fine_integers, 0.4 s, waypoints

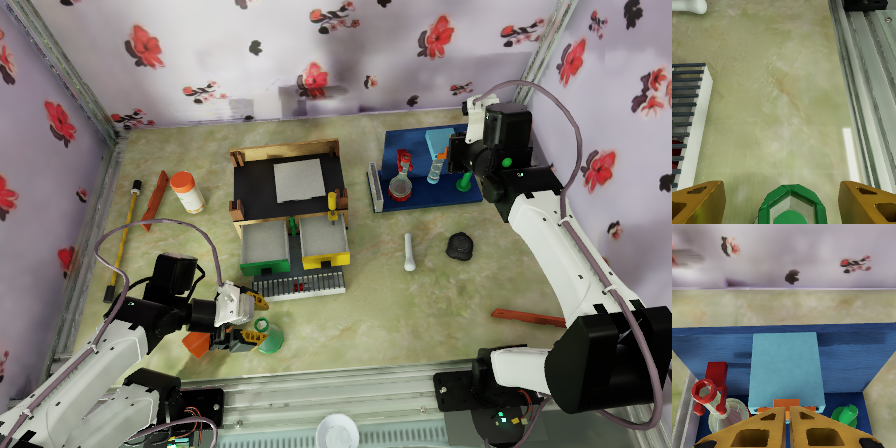R 410 -285 258, 86 3 -50, 4 -100 1, 0. L 130 116 104, 0 -87 -49, -100 0 1, 50. Camera -117 -19 841, 52 -2 -85, -7 -100 -2
40988,-28534,25793,-27115,-544,-15581,0,12952,11620,10358,15774,-15698,9142,4994

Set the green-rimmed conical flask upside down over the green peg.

40988,-28535,25795,-27115,-543,-15581,0,12543,11573,9595,15896,-15808,9068,5056
